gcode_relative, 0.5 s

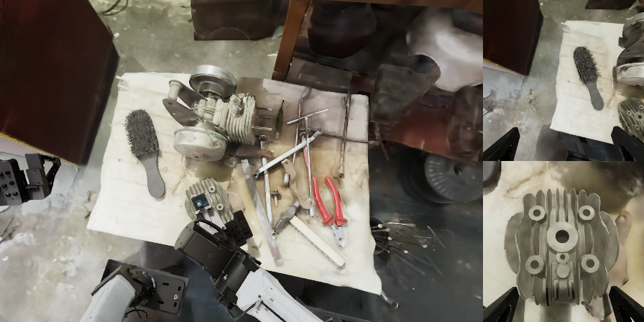R 183 88 38, 44 29 -85, 61 -79 4, 94. L 195 395 298, 55 13 -83, 25 -97 1, 95. Camera 146 17 751, 28 6 -96, 21 -98 0

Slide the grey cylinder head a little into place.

T1 G91 G1 X4.2 Y3.2 Z-10.8 A0.4 B0.0 C0.0 S94.6
